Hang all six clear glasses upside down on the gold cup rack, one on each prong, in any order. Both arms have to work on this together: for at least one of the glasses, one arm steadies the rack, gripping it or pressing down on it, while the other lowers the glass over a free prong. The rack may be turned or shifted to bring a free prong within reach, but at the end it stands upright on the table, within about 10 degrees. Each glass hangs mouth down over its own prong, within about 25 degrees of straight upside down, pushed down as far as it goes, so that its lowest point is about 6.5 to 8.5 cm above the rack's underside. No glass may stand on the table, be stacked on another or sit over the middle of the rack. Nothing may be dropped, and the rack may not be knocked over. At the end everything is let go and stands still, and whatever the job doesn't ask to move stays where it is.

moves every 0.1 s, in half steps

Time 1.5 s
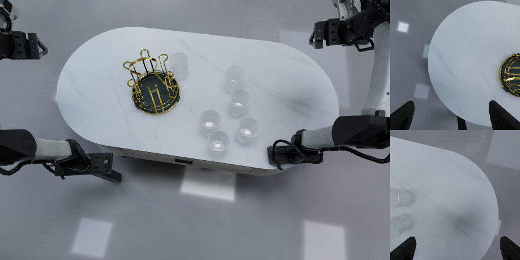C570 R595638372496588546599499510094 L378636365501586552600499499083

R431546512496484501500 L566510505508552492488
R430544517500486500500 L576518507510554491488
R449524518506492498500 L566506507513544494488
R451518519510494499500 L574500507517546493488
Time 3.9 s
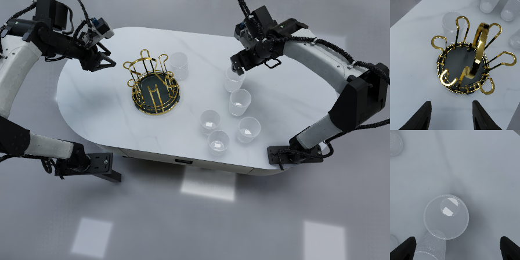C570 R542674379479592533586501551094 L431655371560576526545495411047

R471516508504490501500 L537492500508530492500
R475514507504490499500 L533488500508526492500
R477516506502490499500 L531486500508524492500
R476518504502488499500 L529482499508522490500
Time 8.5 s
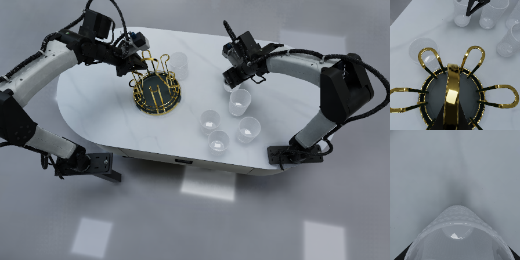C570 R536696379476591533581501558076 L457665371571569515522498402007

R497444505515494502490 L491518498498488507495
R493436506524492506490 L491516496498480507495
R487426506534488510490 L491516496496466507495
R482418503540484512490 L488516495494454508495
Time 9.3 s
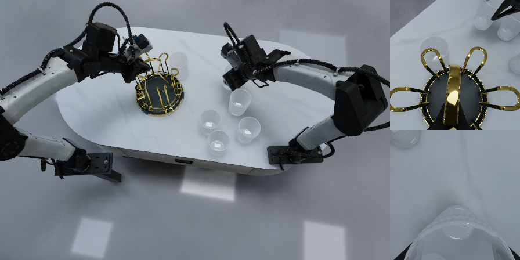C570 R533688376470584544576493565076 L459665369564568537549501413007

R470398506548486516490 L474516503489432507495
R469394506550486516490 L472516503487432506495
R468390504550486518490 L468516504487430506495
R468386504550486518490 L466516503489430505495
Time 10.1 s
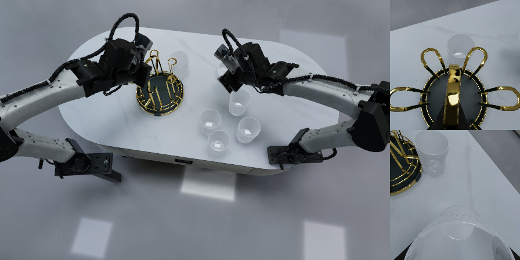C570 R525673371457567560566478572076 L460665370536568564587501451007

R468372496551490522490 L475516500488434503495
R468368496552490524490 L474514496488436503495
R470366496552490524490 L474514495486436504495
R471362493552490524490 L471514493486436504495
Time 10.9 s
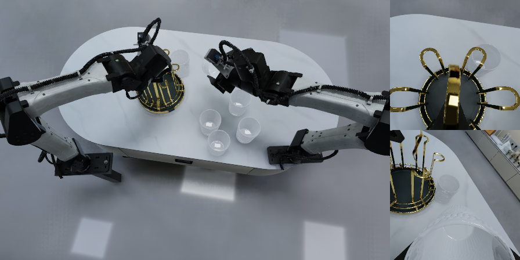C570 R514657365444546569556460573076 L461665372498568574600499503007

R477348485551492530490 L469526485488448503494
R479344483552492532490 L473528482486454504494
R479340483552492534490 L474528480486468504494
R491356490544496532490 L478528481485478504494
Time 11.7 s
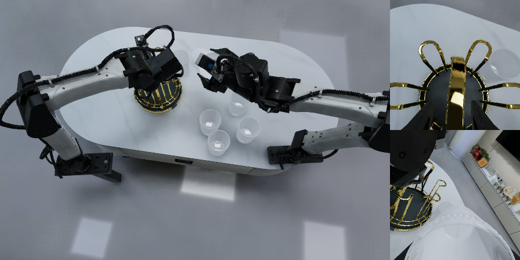C570 R506644360434527570549445568076 L458669370481570569597501526044

R495342481543494538490 L491498490492498502500
R500350484539496537490 L493482498
R497344482541494537490 L497476503
R499342482541494539490 L502472506
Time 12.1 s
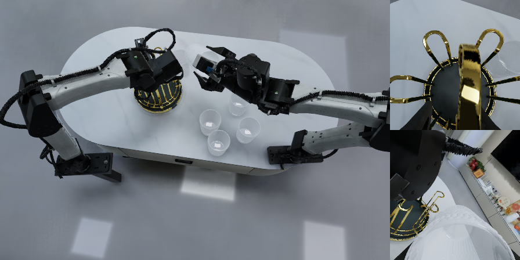C570 R503639358430519569547440565076 L457671368479573566596504527045

R502350485537496538490 L504472507505502497500
R499344480539492539490 L506470507505502495500
R498342478541490539490 L509460496507500494500
R501352479536492536490 L509460496507500494500
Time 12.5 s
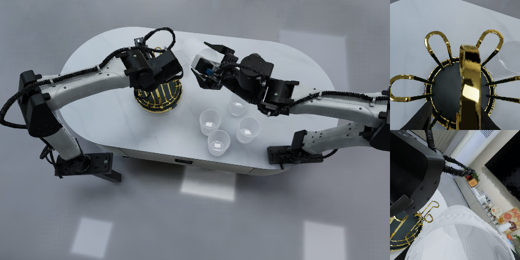C570 R501633356428510568547435560076 L456670368479573565596504527045

R498350476539490537490 L511450487507502496500
R493350475539488537490 L513438470505502497500
R493348473541486539490 L517422454505502497500
R500356475535488538490 L511434464508500498500
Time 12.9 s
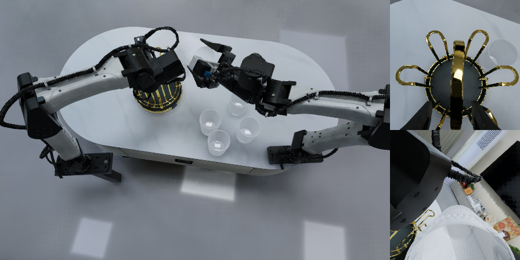C570 R498628355425502566546430555076 L460662363482573566597500526045

R504358474533488537490 L501450473506500500500
R504356474535486538490 L495454481501502489500
R501350473541484539490 L500436484499506471500
R502350475544482540490 L508418492496510455500
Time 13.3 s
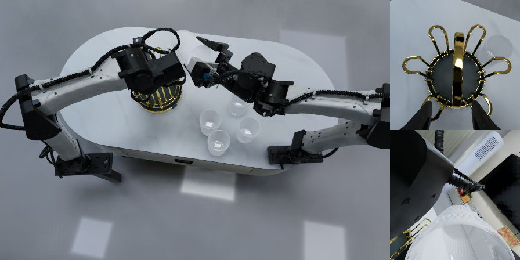C570 R496625354422496562545428552076 L460661359483575564597500526045

R505350478546484540490 L508398500497512443500
R513356480539486539490 L510412508502510452540
R521360486537490540490 L514412523501512450540
R526364489537490540490 L522414529501516448530
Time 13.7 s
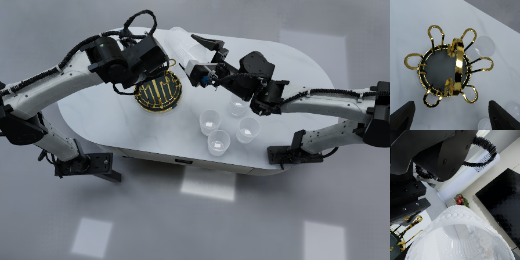C570 R493621353418487555544424548076 L459652358501581559595481525086

R526370489533492537490 L525398539499518440510
R527380487528494534490 L526378543503520433505
R527386485525496533490 L534364541504522431500
R529388486523498531490 L537362538506526430500
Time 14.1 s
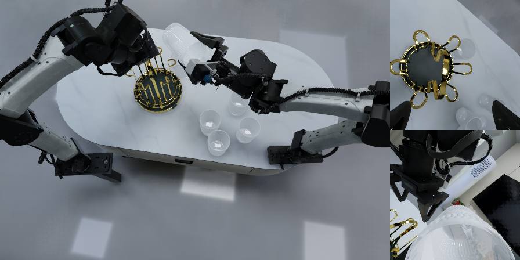C570 R492619353417483553545423546076 L460642365523582553587459527093

R530390488521498532490 L544360532507526432500
R528396488518498530490 L546358527507526432500
R528412490515500527490 L542382518511522447500
R524436489511500520490 L547388514511522449500
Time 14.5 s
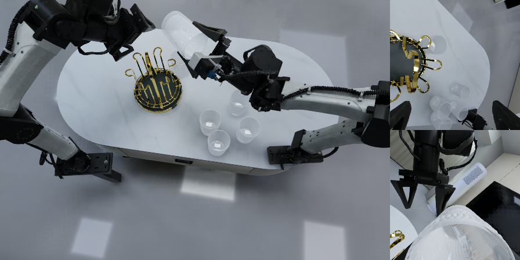C570 R494610352418472550551425541076 L463627368546574549574437524093

R519462493506500513490 L550396516508522450500
R511480495502500508490 L544406519509518456500
R504496499 L544398517508514452500
R499506502 L544400509508514452500
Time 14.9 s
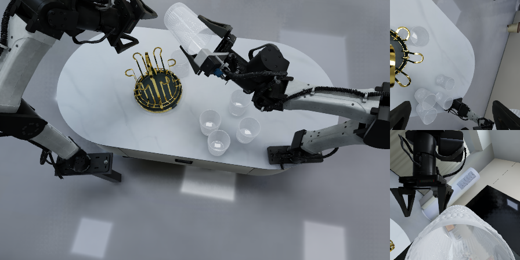C570 R496605351420466549556427539076 L466620369558568544566428523093

R497510503 L544398511510512452500
R497510503 L534412512513510461500
R497510503 L532418510515510463500
R497510503 L532420510515510463500
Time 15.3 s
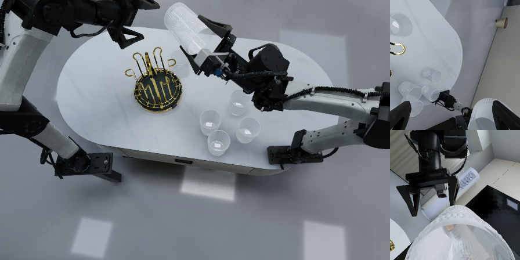C570 R496605351420466549556427539076 L471614368569560540555420525093

R497510503 L530420511515508463500
R497510503 L528424511516508465500
R497510503 L525428510516508467500
R497510503 L519434509517506471500
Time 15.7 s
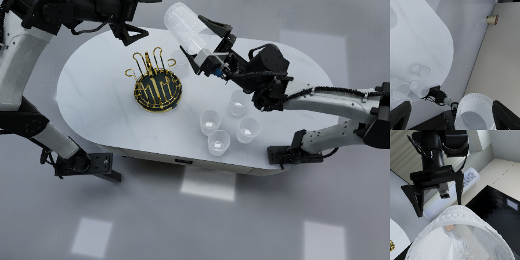C570 R496605351420466549556427539076 L474610368576554537547416526093

R497508503 L520440507517506471500
R497508503 L520442505517506469500
R499508502 L518436499518508466500
R499508502 L511424495522506467500
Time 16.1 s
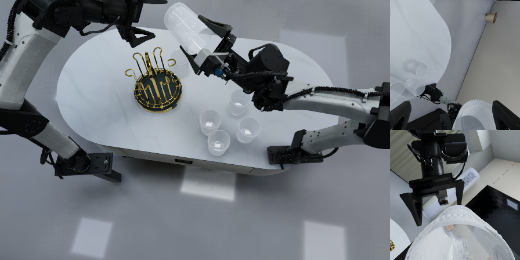C570 R496605351420466549556427539076 L477613369578552534543415530093

R499508502 L504414493527506470500
R499508502 L498412494528504474500
R498508501 L498418494527504478500
R498506501 L499428496524504481500
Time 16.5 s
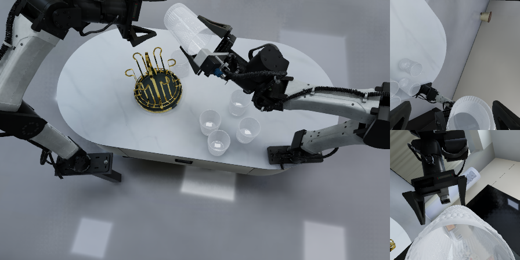C570 R496605351420466549555427539076 L478611369580548535540413528093

R498506501 L497430495524504481500
R498504501 L497434497524504481500
L498444499521504484500
L501466504514502490500
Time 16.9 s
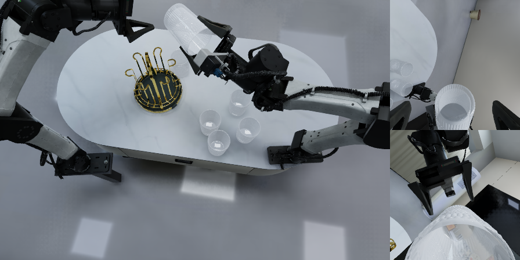C570 R496605351420466549555427540076 L477602367584539537533408521093

L507490511508502498500
L507506511
L506510509
L504510509
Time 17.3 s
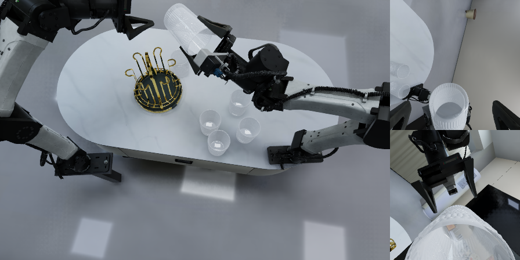C570 R496605351420466549555427540076 L477601368585536538532407518093

L504510509
L504510509
L503508505
hold
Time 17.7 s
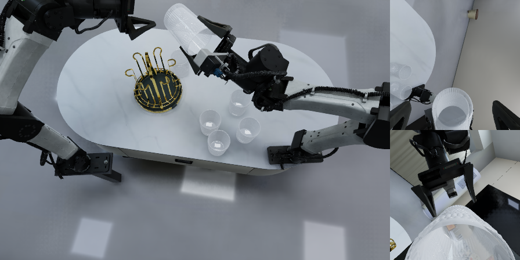C570 R496605351420467549555427540076 L478603369585538538533408519093

L499494496
L499494496
L499494496
L499496496
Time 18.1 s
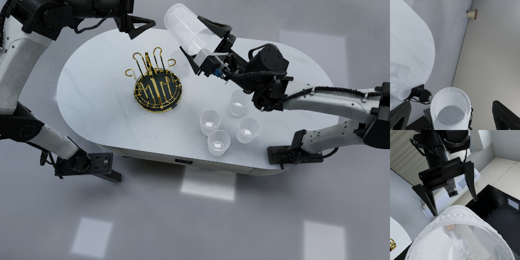C570 R496605351420467549555427540076 L477602369585537538533407518093

hold
hold
L499504498
L499506498
L499504498
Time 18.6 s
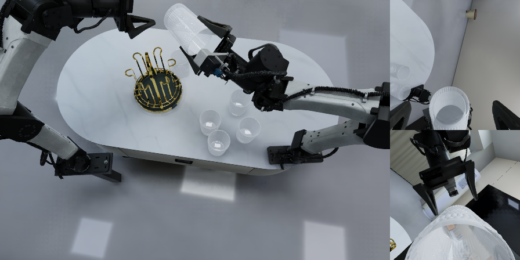C570 R496605351420467549555427540076 L477601369585537538533407518093

R500502500499500498504 L521514486
L545524474501500504500
L560530470
L566532476
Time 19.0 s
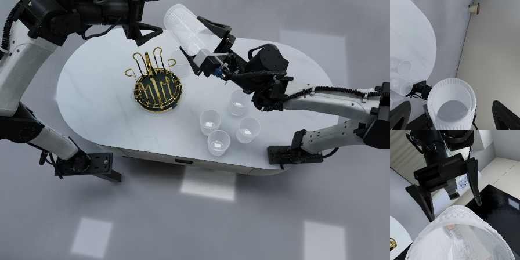C570 R496606351420467550555426540076 L484604363586539534536408516093

L556524491502490499500
L552520503501488498500
L544522509499488498500
L537524513498488499500
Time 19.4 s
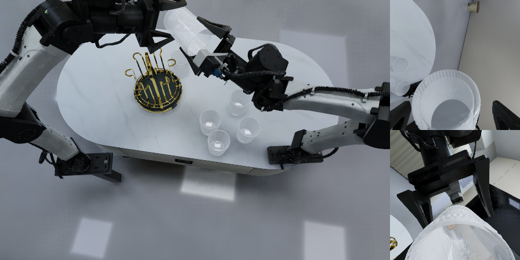C570 R495606351419468550554426540076 L491605360585539535536408515093

L523520515498490499494
R502496499 L516516514498490499494
R502496499 L512514515499492498488
R502496499 L512516513498492499488
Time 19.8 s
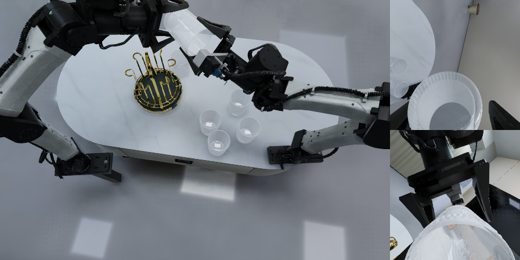C570 R495606351419468550554426540076 L492606360585538536535408516082

R502496499 L512516513498494499488
L511516511498494499488
R501496498 L511512510499496498488
L508504506499496498488
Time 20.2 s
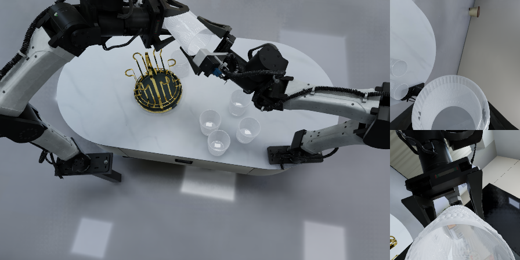C570 R496606352420468550554426540076 L493608361584539537535408517070

R501494496 L505502503502498499488
R498494494 L504500501502500499494
R500494494 L504500501500500500494
R501494496 L504500501500500500494
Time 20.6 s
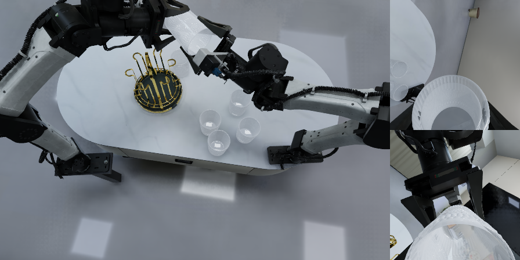C570 R496606352420468551554426540076 L493608361584539538535408517069

R501494498 L504500501500500500504
R501494498
R501494498
R501494496502498501518
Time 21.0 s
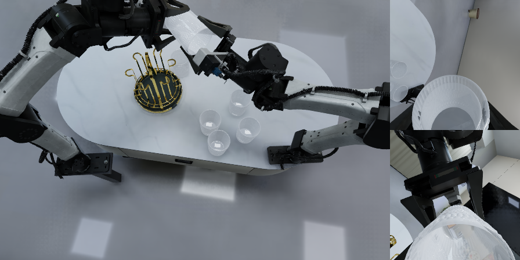C570 R496606352420468551555426539079 L493608362584539539535408517069

R501494496502498501518
R499498496502500501512 L499496498
R496510499 L486478495
R507512488 L470470506505500495500
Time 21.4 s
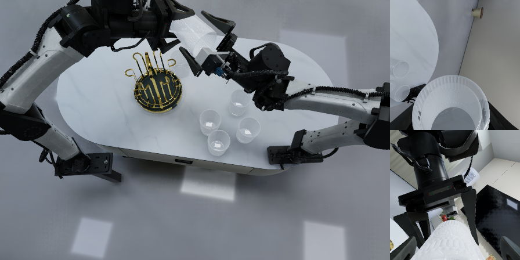C570 R496604351420466549556427539093 L496612362583541537537409520069

R517512477 L461468519505500495500
R526518466490504494500 L443470534516508498500
R531530469483508490500 L424470547526516504500
R521538486482510486500 L436472531526516504500
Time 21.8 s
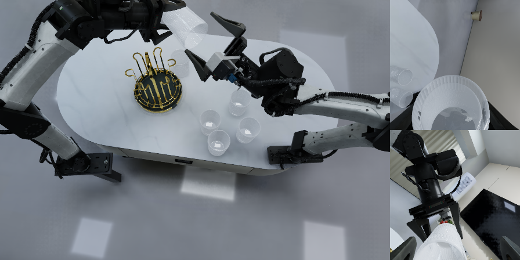C570 R502597344422459547560430539093 L488612371582541540538409517070

R506576507471514475500 L435478513528524503500
R490610523459516463500 L435480497532532504500
R484620525456514460500 L433480491532534502500
R496618524455516462500 L419476499537530500500
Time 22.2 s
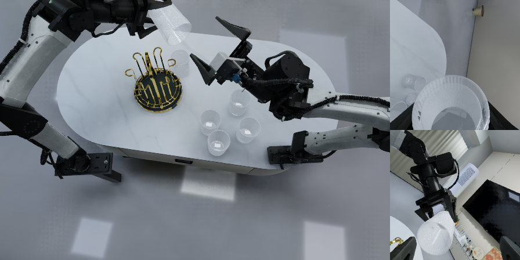C570 R504601343422469554558432545093 L479615377582543537544410506070

R506612521455516464500 L415476493541532499500
R511606520456516468500 L422476488541534499500
R515610519456516468500 L424474487545536498500
R520614520454518469500 L426478487547538498500
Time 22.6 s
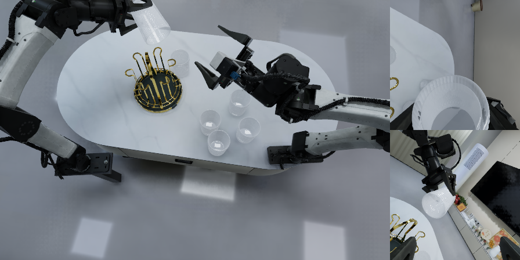C570 R506610345423485562555436553093 L465619381584542535548412491070

R521610517459516470500 L435480482545538498500
R527616518456516468500 L433484483547540498500
R534622518454518469500 L435488480549542499500
R529612515459516471500 L448488475541538499500
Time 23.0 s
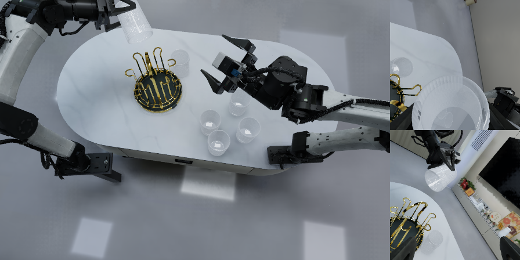C570 R510619346425501566554442561093 L453622386586539533548417471070

R536618517457518470500 L449496472543538499500
R544628519454518469500 L453504471543540499500
R540612518461516471500 L463506469532536498500
R548618518459518470500 L462510473533534500500
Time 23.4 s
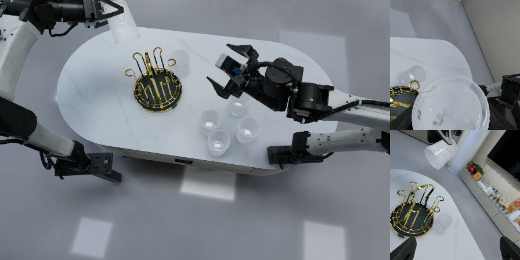C570 R514627346428515568554449567093 L446624387588536531547425453070

R550628518454518469500 L466514474535538499500
R543618513461516469500 L477516475526534497500
R549622512457516470500 L476528481524534498500
R552628507454514469500 L478532481526536497500
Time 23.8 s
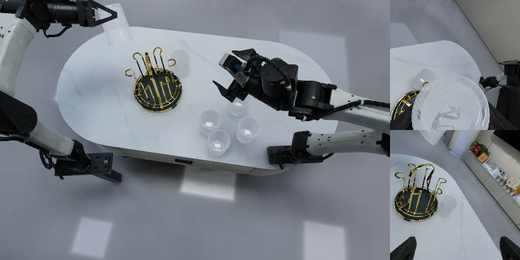C570 R520637349435531569556458571093 L440627388590535527543439434070

R547616506459512471500 L484524477519532495500
R550622503455512471500 L484522479523532494500
R556632500450512468500 L486518477527534493500
R549618497457510470500 L491510475520530490500
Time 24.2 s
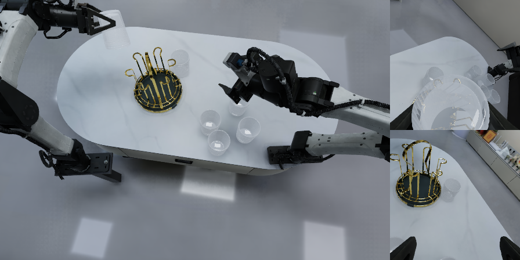C570 R525646351441545567558467574093 L437633389591535522538451422069

R552626494454510469500 L492510477522532490500
R556634491448510466500 L494506477528534488500
R562646494441514464500 L496504476536538488500
R563650489438514463500 L496502476536536488500
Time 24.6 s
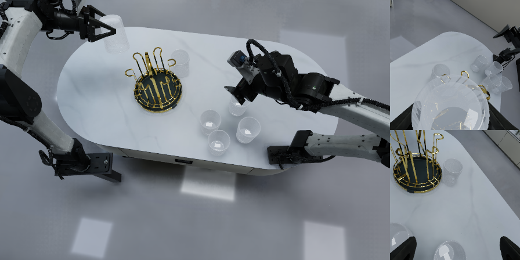C570 R530653353445556562561475576093 L436639390592536516530463412069

R551630482448510466500 L499492473527530485500
R550618476450508468500 L501486473523528484500
R548610477451508470500 L501482473520526482500
R550606478452510469500 L502480475518524483500
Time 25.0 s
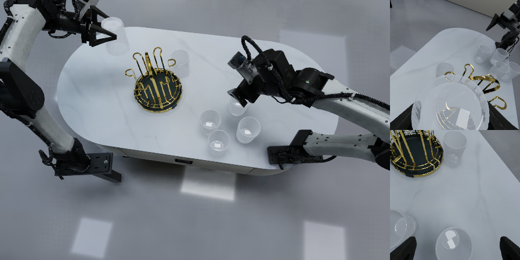C570 R533663354452570553562485577093 L436642390592537511519481404069

R544592478459508471500 L500478475509520481500
R541580475462508475500 L501476473507518480500
R539572475462508475500 L502474475505516480500
R539570477462510475500 L501474473505516480500
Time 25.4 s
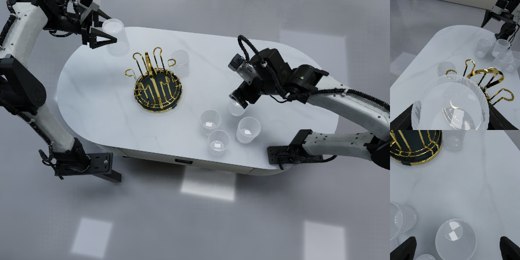C570 R536670353457579545564491576093 L436644390592537507510494401069

R539564477462510475500 L502474477503516481500
R536554478467508478500 L502474477501514479500
R535552476465508478500 L504474474501514479500
R535554474461510477500 L503476472503516479500
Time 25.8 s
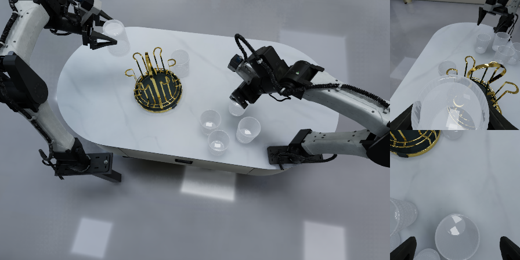C570 R537673353461583539565495576093 L436646390592538505504502400069

R535550474465508478500 L504470474498512478500
R535544474472508479500 L504468476492508477500
R534540472476506481500 L504466474486504477500
R533536475478504481500 L504464476484502477500
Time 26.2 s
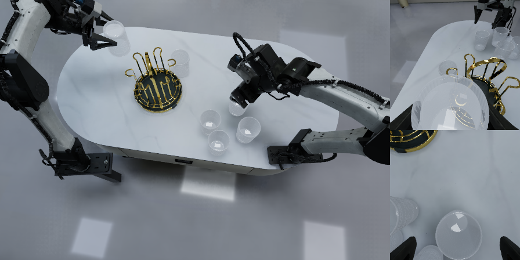C570 R537675353463586535567499574093 L436646390592538503499509400069

R531536477479504483500 L504464476482502478500
R531536477481504482500 L504464476482502478500
R529532478483504484500 L503466479482500478500
R525524479486502485500 L503472481483500482500
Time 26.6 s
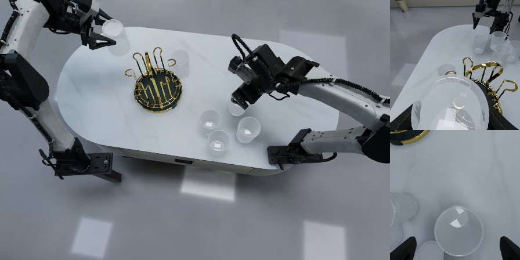C570 R539677352467589531568500574093 L436644389594534502499508400069

R521518484489502489500 L504480484484500486500
R514512490494500493500 L505486486487500489500
R507504496 L504490491490500492500
L503496495493500496500
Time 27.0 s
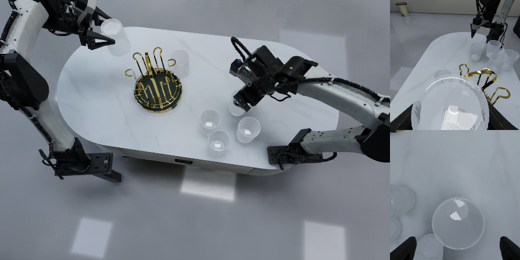C570 R541679350471592527568500573093 L436642387596529500499502400069

hold
hold
hold
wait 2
R494518508 L516504506502500501500
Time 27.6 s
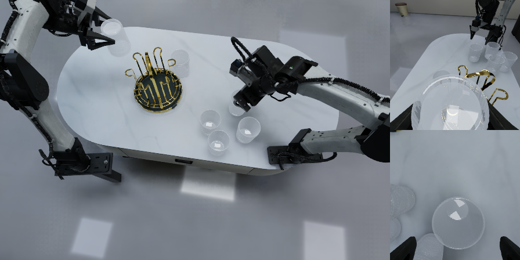C570 R541679350471592527568500573093 L436642387596528500500501400069

R490536515503500503500 L532508512504500499500
R486560516 L544510519
R484576517 L555514519508502498500
R480574518 L546512509510502497500
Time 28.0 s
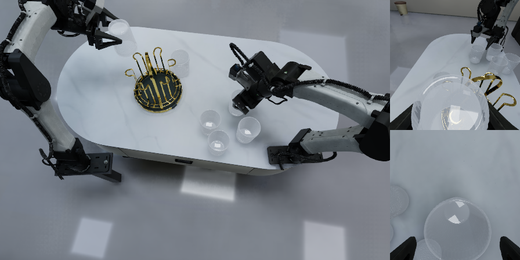C570 R541686350472592527569500573093 L441644389596528499500498400069

R478564520505498505500 L533514500512500499500
R478548520506498507500 L521514492512498499500
R481538515505498505500 L517506487514498498500
R485524512505498505494 L517496487518500499500
